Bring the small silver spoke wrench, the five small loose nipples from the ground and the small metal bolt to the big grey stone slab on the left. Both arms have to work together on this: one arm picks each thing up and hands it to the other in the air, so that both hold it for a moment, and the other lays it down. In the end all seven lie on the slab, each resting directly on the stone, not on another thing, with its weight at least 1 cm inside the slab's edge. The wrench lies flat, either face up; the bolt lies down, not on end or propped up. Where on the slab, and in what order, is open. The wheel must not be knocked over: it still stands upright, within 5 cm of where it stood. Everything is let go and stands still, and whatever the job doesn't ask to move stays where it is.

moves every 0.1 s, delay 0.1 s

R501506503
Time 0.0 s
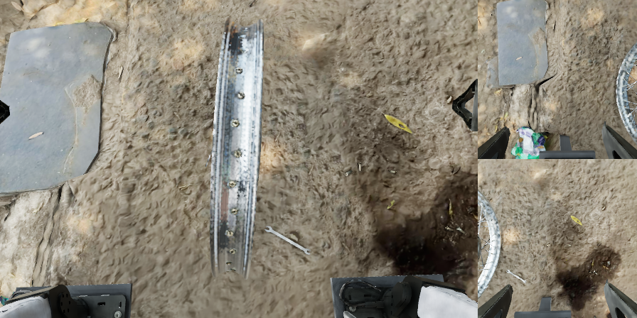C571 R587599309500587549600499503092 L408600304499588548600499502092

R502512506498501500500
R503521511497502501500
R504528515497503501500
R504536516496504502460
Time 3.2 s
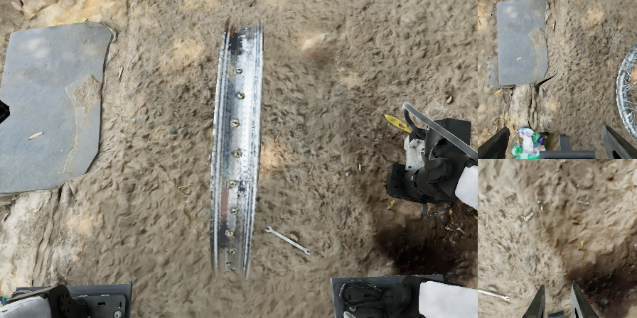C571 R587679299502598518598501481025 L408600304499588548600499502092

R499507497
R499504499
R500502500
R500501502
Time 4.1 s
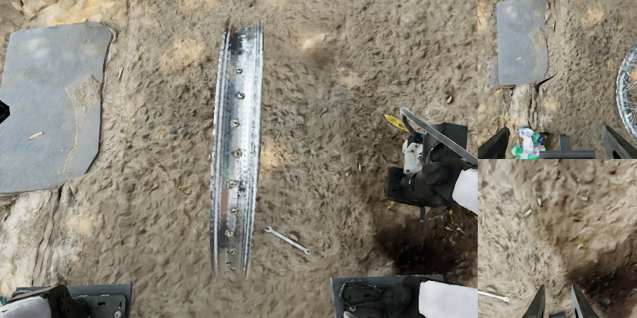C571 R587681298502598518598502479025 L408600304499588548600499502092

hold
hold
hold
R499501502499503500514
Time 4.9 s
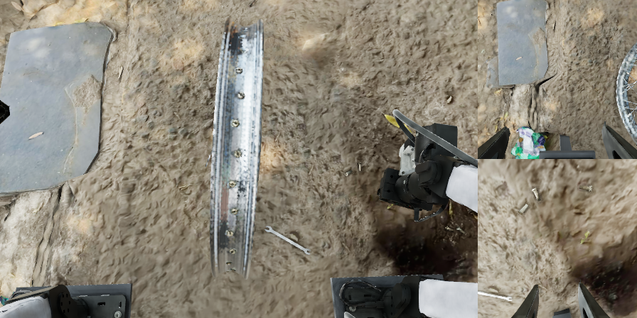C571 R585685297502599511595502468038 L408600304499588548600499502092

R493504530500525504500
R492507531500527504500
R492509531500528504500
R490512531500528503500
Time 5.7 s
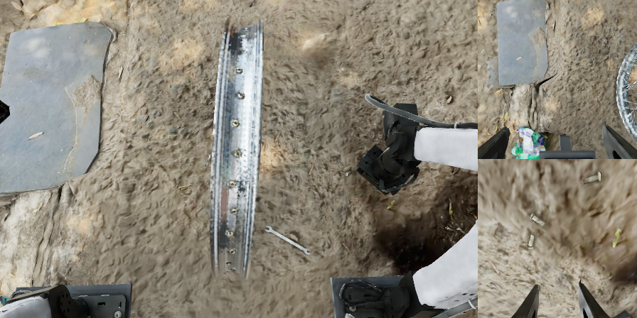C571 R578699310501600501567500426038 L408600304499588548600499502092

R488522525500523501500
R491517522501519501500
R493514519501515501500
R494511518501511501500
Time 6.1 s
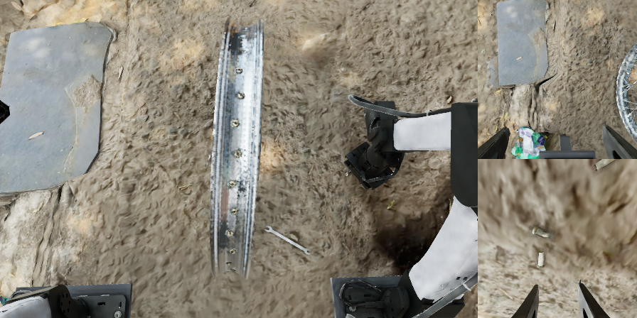C571 R576705313501600498554498416038 L408600304499588548600499502092

R495510516502508501500
R495508515502506501500
R496506514502505501500
R497505513502504501500
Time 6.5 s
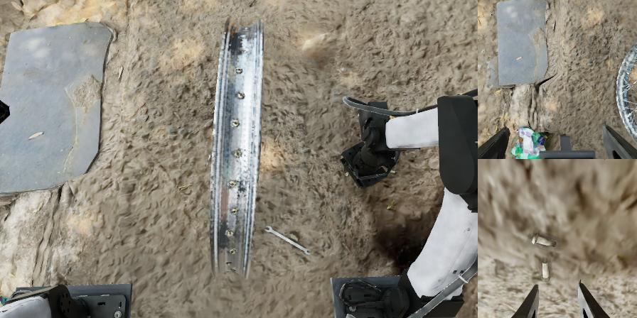C571 R574710314501600497548497412038 L408600304499588548600499502092

R497505513502503501500
R497506512
R497505512
R498502512
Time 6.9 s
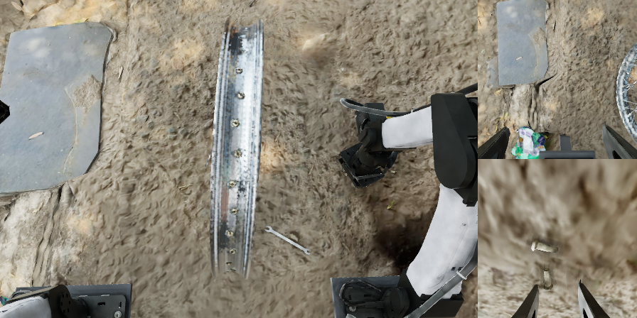C571 R574712314501600497546497411038 L408600304499588548600499502092

R498500512
R498499512
R498498512
R498498511
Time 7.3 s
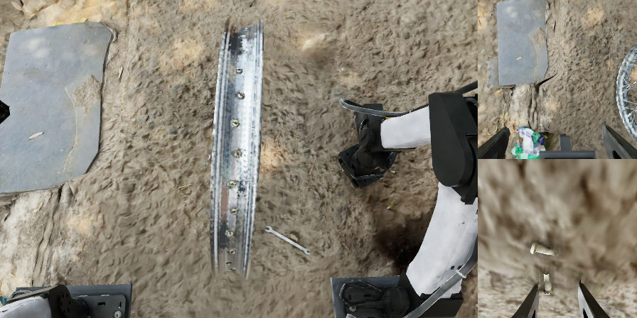C571 R574712315501600497546497411038 L408600304499588548600499502092

R498498511
R498499508
R498500504
hold
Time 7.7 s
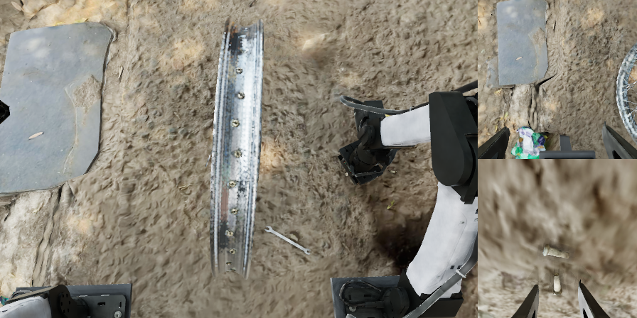C571 R574712317501600499546499411038 L408601304499588548600499502092

hold
hold
hold
hold
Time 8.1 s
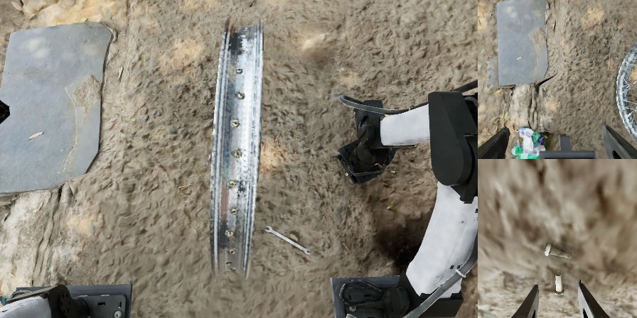C571 R574712317500600499546499411038 L408601304499588548600499502092

hold
R499499498500495500500
R497497496500490500500
R497499496500491500500
R498501496500493500500
R500500496500495500500
R500500495499497500500
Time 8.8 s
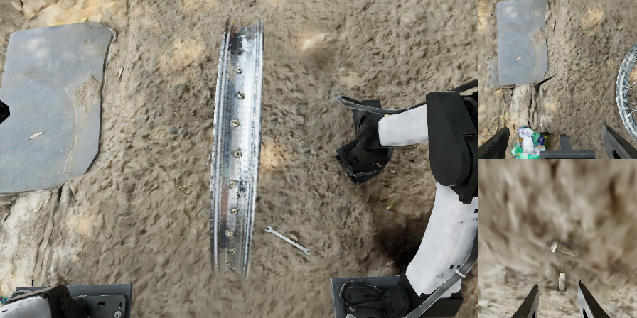C571 R573712318500600500551500414038 L408601304499588548600499502092

R500500495499497500500
R500500495
R500500495
R500500495
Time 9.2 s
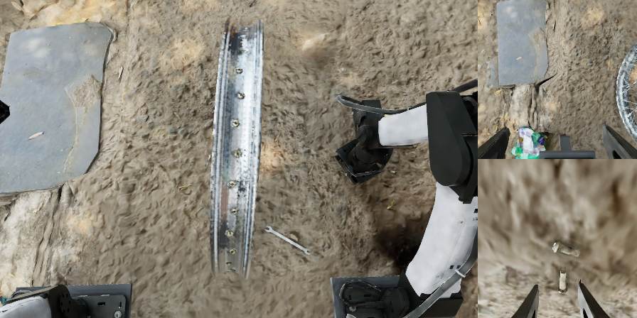C571 R573712318500600500552500415038 L408601304499588548600499502092

R500500495
R500500496
R500500498
hold
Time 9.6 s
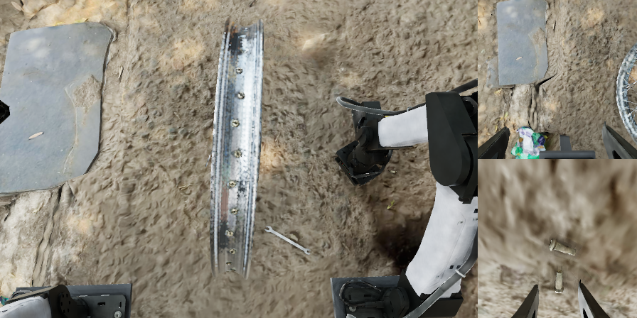C571 R573712316500600499553499415038 L408601304499588548600499502092

hold
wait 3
R500501501500500500489
R500504500500500500489
R500505501500500500495
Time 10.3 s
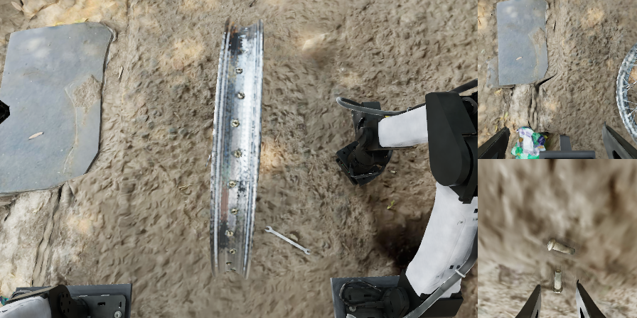C571 R573712317500600499553499415028 L408601304499588548600499502092

R500506500
R500506498
R500506498
R500506497499500500472
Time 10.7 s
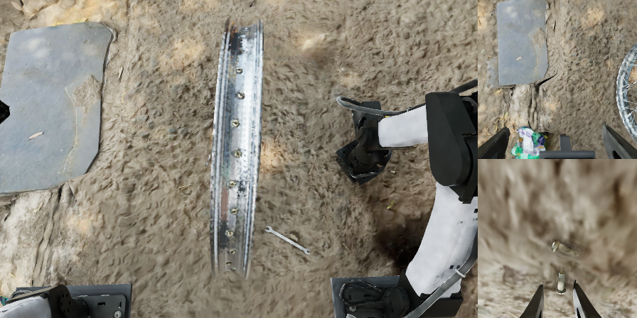C571 R573712317500600500553500415019 L408601304499588548600499502092

R501506497499500500472
R501506496498500500491
R501506495498500500491
R501506496498500500491
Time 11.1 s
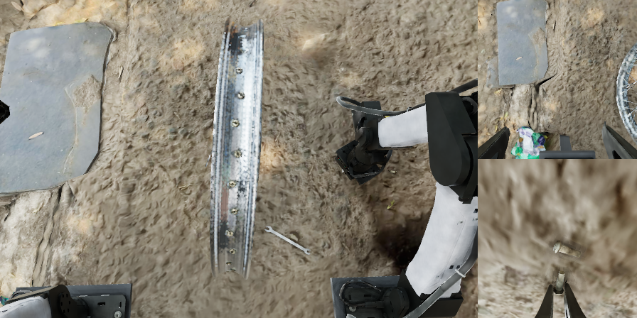C571 R573712317500600500553500415009 L408601304499588548600499502092

R501505496
R501505496
R499494496
R497484496499500502491
R491470496501498505491
R486457497504497509491
R482448506508496511491
R479446508510495513491
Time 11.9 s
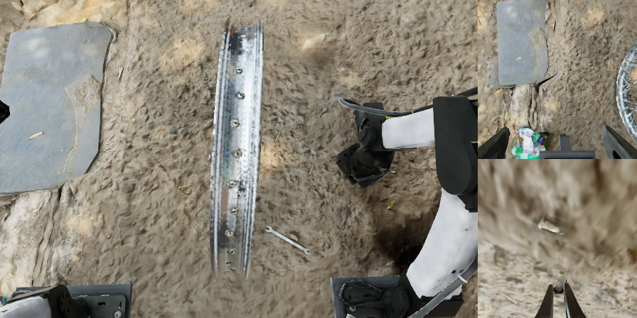C571 R569703314492600499555504417009 L408601304499588548600499502092

R476449502510493514491
R474451497510493515491
R479462499508494512491
R478462498508494512491
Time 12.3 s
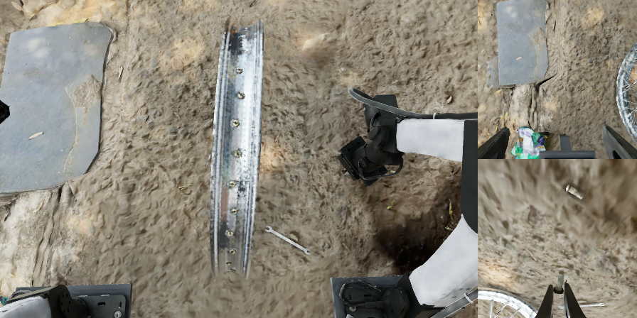C571 R564692313481598505558516420009 L408601304499588548600499502092

R477461495509493513491
R474455492510493515491
R472452493512492516491
R471453491512492516491
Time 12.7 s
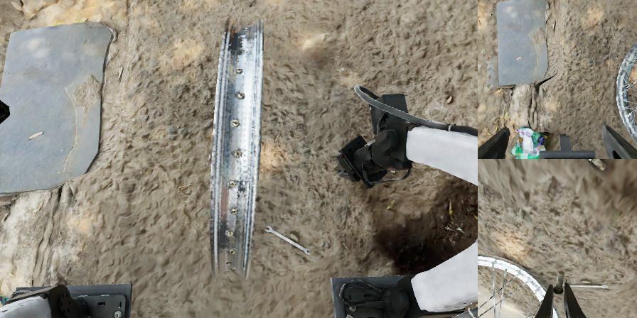C571 R557682310468594511560529426009 L408601304499588548600499502092

R471455489511492516491
R472455488511491515491
R472455486511491515491
R472455486512491515491
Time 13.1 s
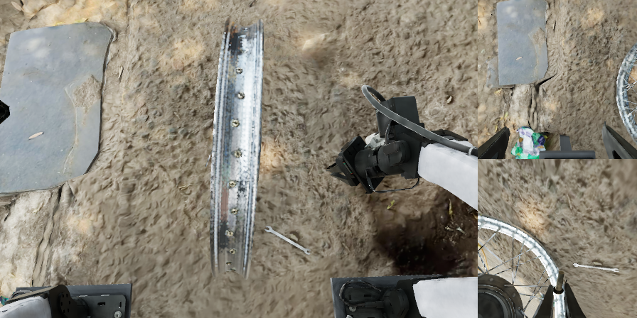C571 R548669306453587517561546436009 L408601304499588548600499502092

R472455485512491515491 L504500499500501498500
R473455483511491515491 L507500498501501496500
R473455482511492514491 L511501498501501494500
R480466487508494511491 L510500498501501494500
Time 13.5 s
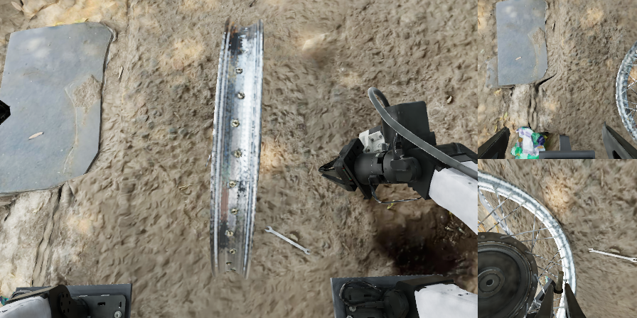C571 R540657301441577522560561448009 L409601304501588547600497502092

R481466486508495511491 L515499496502502491500
R481464484507495511491 L520498494503503488500
R478457480509494512491 L525498492503503485500
R482463485507495511491 L522497494503503487500
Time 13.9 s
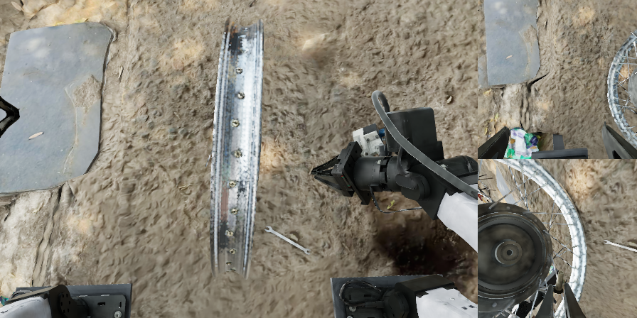C571 R535649298433571524558569457009 L413602303509588547599489500092

R483464484506496511491 L523498493503503486460
R483463482506495511491 L526500493503503485460
R480456479508494512491 L528501492503503483467
R485464482506496510491 L524498494504502486485
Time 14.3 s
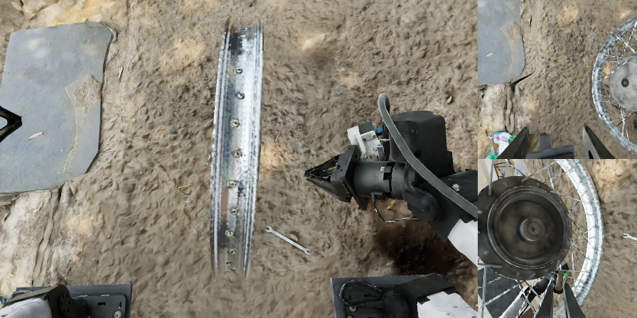C571 R530639293426562525553578466009 L419604301521586547597477498045

R485463483506496511491 L525498495504502486493
R484459483506496512491 L526498495504502485500
R482452481508495513491 L530499494504502483500
R486458485507496511491 L526498495503502486500
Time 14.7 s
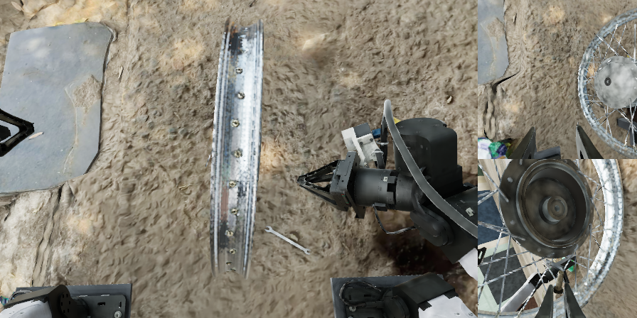C571 R524630287418553524547584474009 L426605299533581549593463497038

R487455486507496512491 L526493494503503485500
R485450486508495513491 L527489495504503484500
R483441483510494515491 L530486495505503483500
R487447487508495513491 L525487495504503485500
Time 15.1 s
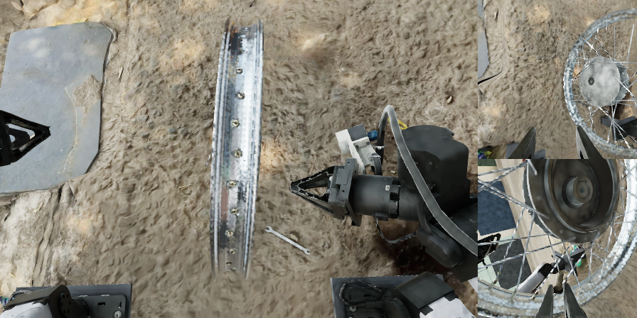C571 R519621283412543522540590482009 L432604298544574551587452495038

R488447487508495514491 L525484493503504484500
R486446486508493515491 L526482493503505483500
R484440482509492516491 L529479491504505482500
R490450485507494513491 L523482492504505486500
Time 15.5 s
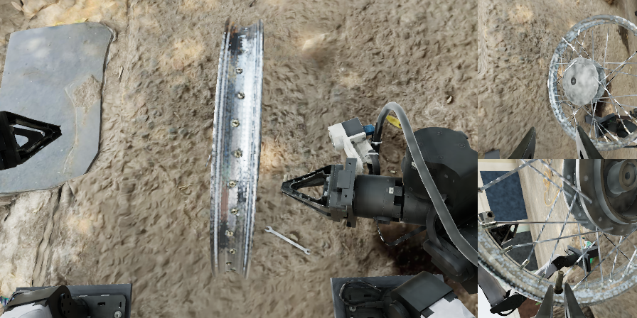C571 R514611281407532519531595490009 L437601297554568551581442492038

R487445484508492515491 L527476489503506483500
R482437484509489518491 L532470487503508479500
R476431483511485520491 L537463482503510475500
R475434485510484519491 L539457478504511474500
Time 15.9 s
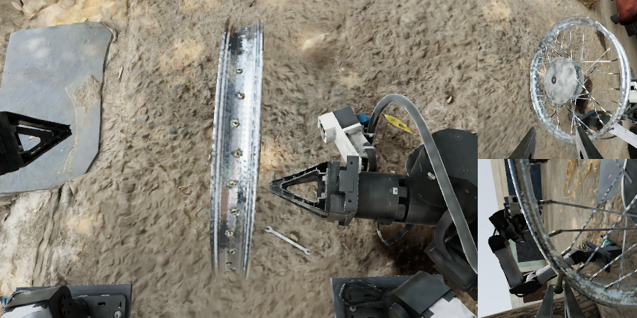C571 R508595278402514512514599504009 L445595294566557549570430488038

R473445487509483517491 L540455474503513473500
R473449488510482516491 L540455471501514473500
R472456489511483514491 L539459470498515475500
R474462490510484512491 L536465470496515478500
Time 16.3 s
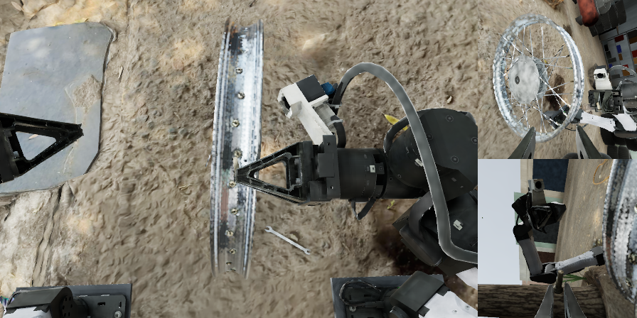C571 R494583278400496493495598518009 L457580287584534542547416474038

R481468490509488510491 L527475475494512483500
R484472491507490508491 L523482479493510486500
R485474491507492508491 L521486482494509489500
R485473492507493507491 L520488484494508491500
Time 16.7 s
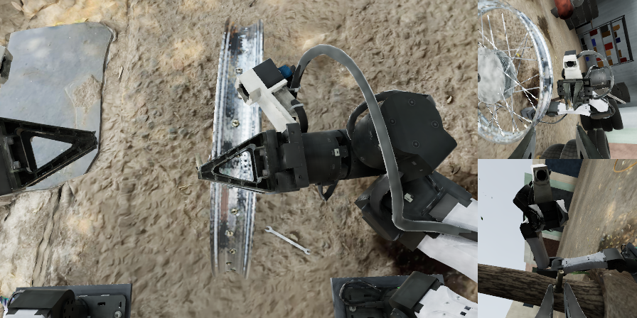C571 R486581277402490482486596523009 L465575282592524532534410472038

R488476493506495506491 L516490486494506492500
R493475494506496506491 L511493489495504494500
R496475493506498506491 L509495491495502495500
R497475493505498505491 L509496493497502496500
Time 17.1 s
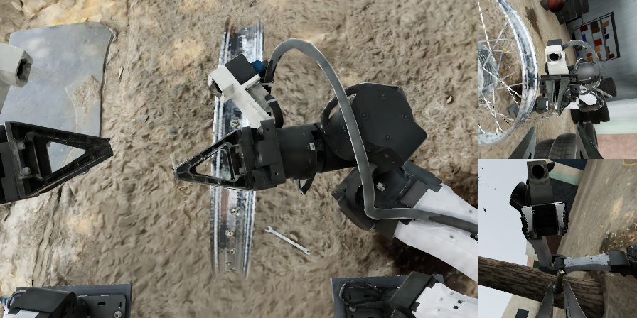C571 R482580277403490478484596523009 L469573280594520528528408473038

R496475493505499505491 L509496495498501497500
R496475494505499505491 L508497496498500497500
R496476495505500505491 L507496497498500497500
R497477496505501505491 L506497497498500497500
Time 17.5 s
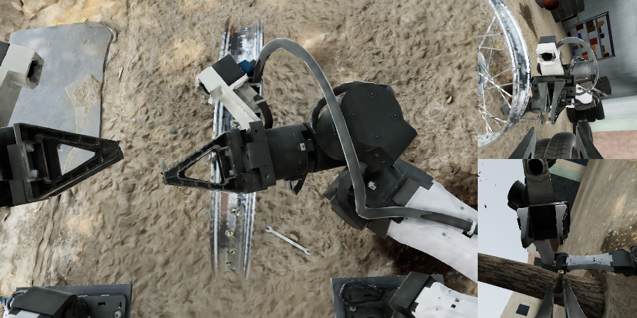C571 R480579275404489475483596523009 L471571279595517527524407473038

R499477497505501505491 L504498498
R501478499504502505491 L502499498
R502478500504502505491 L501499498
R503478500504502505491 L501498498
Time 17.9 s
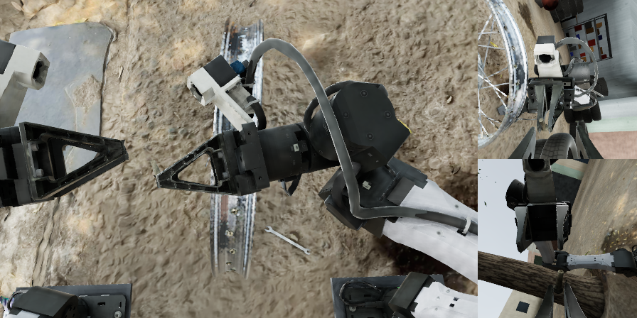C571 R479579275404489474483596524009 L472571279595516527523406476038

R503478500504502505491 L501498497
R503477499504502505491 L501498497
R503481499503502504491 L501499498
R503487499502502503491
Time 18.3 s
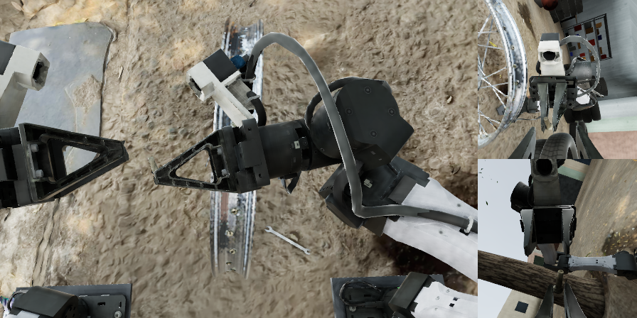C571 R479576275404487475480595526009 L472571279595516527523406475038

R503492498502501502491
R503493498
R503495498
R502497498
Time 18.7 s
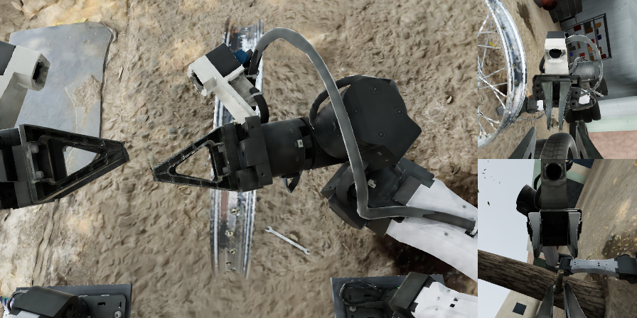C571 R479574275404486475479594528009 L472571279595516527523406475038

hold
hold
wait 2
L505500501
L510501501
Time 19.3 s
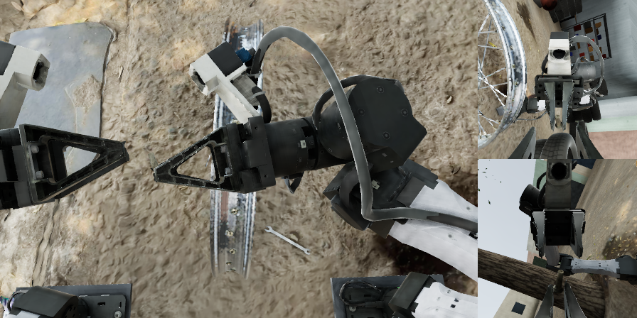C571 R480573275404486475479594528009 L473571279595515526522406474038

L511502502
L506503504
L505503506
L506503506
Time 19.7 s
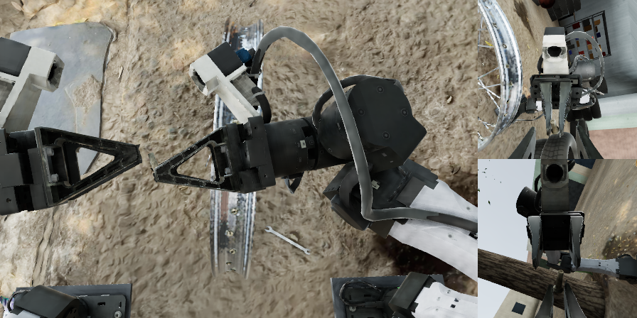C571 R479573275404486475479594528009 L476571278596515526522406473038

L508503505
L508503505
L507503505
L504503505
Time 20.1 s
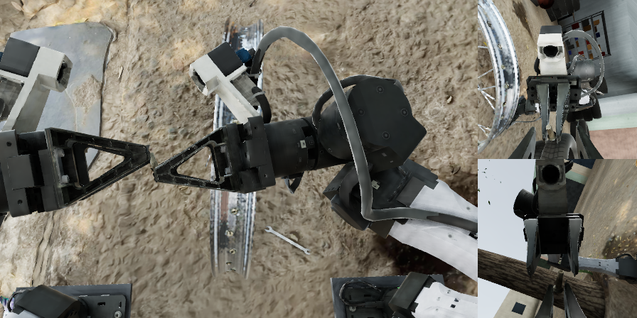C571 R479573275404486475479594528009 L479570278596514526522407472038

L501503505
L500502505
L501502504
L501501503
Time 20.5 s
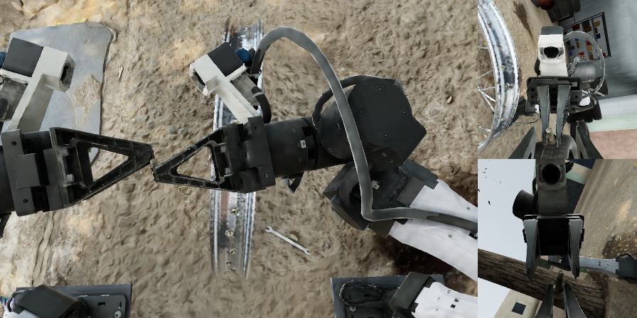C571 R479573275404486475479594528009 L479571279595515527522406473038

hold
hold
hold
hold
L500499499501500500462
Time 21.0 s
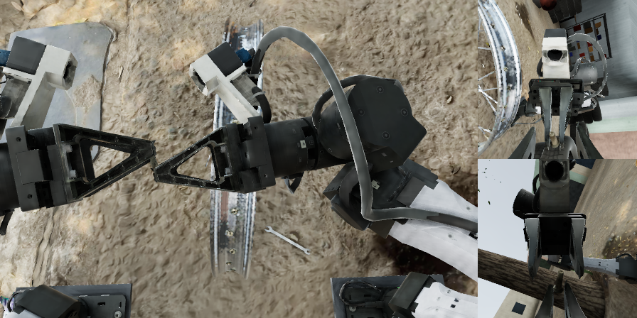C571 R479573275404486475479594528009 L479571279595515527523406474026

L500499499501500500462
L500499500501500500486
R499503501 L500499500501501500495
R499503501 L500498499501501500495
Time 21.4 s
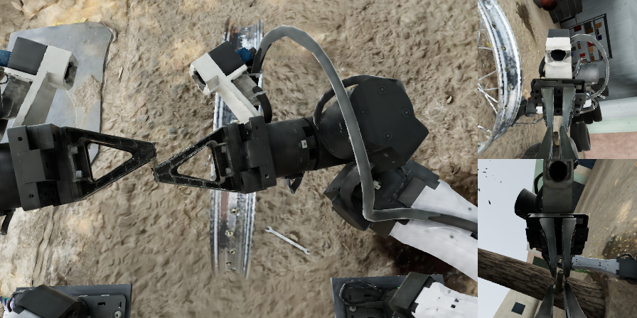C571 R480573275404486475479593529009 L479571279595516527523406474006

R499502501 L500498499502501500495
R499503501 L500498499
R499502501 L500498499
R499502501 L500498499
R499502501 L500498499
R499502501 L500498499
R499502501 L500498499
R499502501 L500498499
R499502501 L500498499
R499502501 L500498499
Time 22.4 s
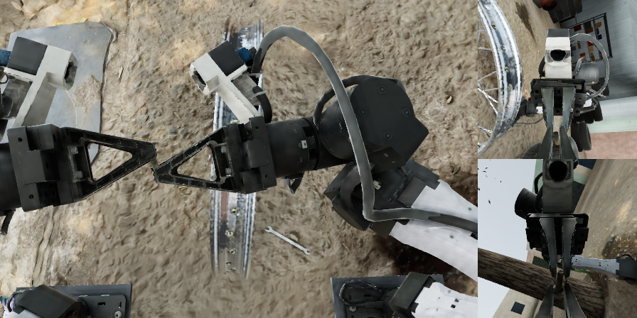C571 R480573274404486475479593529009 L479571279595516527523406473006

R499502501 L500498499
R499502501 L500498499
R499502501 L500498499
R499502501 L500498499
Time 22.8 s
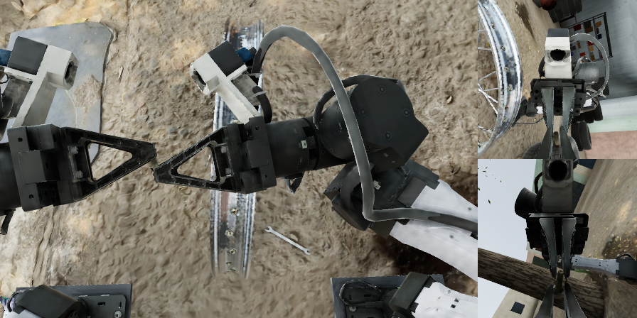C571 R480573274404486475479593529009 L479572279595516527523407473006

R499502501499500500530 L500498499
R500502501499500500530
R500501500499500500520
R503497498 L499502501
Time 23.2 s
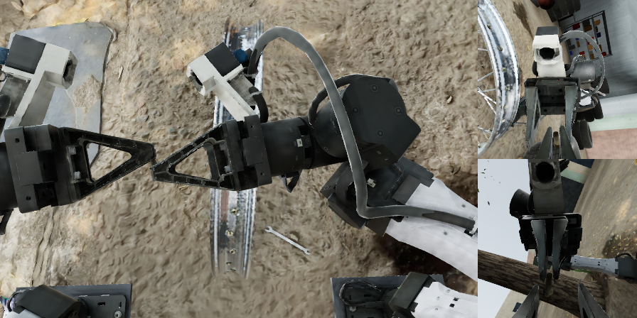C571 R479574275404486475480594526038 L479571279595515526522407471006

R503497498 L499502502
R503497498 L500502502
R509499500 L493504502498498501495
R515500502502501500500 L487506502497498502495
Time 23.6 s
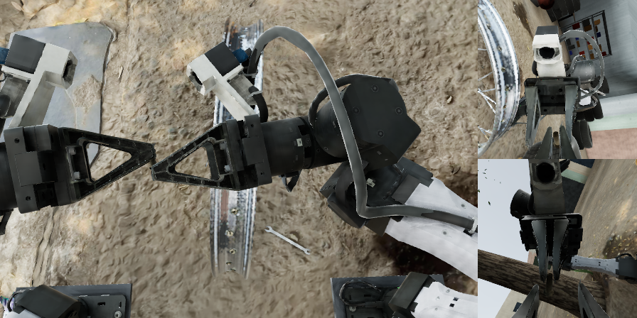C571 R479574275404486475479594527038 L479571279595515526522407471006

R524503503503502499500 L480514506495497503495
R533506507504504498500 L477519508496497504495
R537512508506505496500 L476525510495498505495
R538516507508506495500 L478530512495498505495
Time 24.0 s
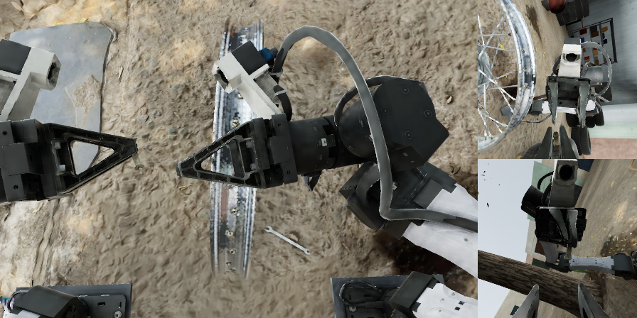C571 R490576278403490480484594529038 L470578283592523532529406482006

R537520506511507494500 L480532513495498504495
R536522506512507493500 L481536515493498504495
R534523507514508493500 L480542514491497504495
R532525507515508493500 L480543515490497504495
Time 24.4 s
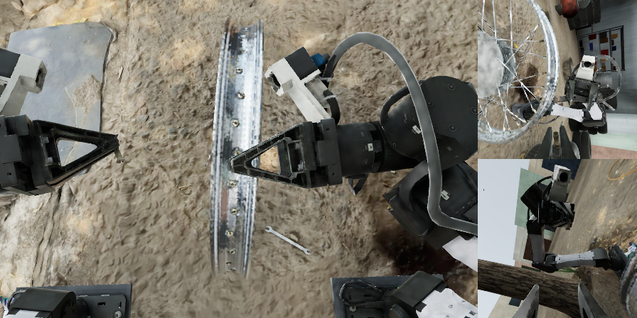C571 R500583280401499488495594533038 L464586288589529534534406490006

R530527508516508493500 L480544515490497504495
R528529509515507493500 L480542514490497504495
R526531510515507492500 L480542512490496504495
R525532510514507491500 L479543512490496503495
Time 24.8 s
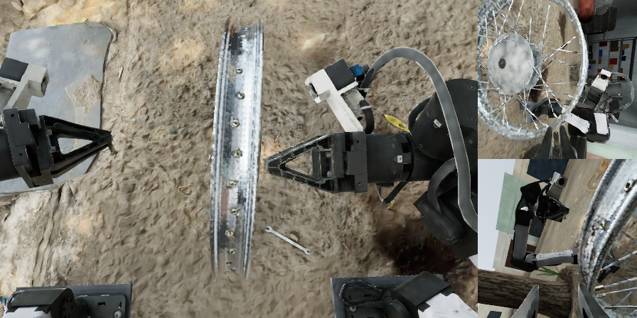C571 R510593284401510499509591540038 L457598294586537535538408504006

R524532511513506491500 L478544511489496504495
R524531513513506491500 L478545511487496504495
R524532514512506490500 L477545511488496505495
R524533514511506489500 L477545511487496505495
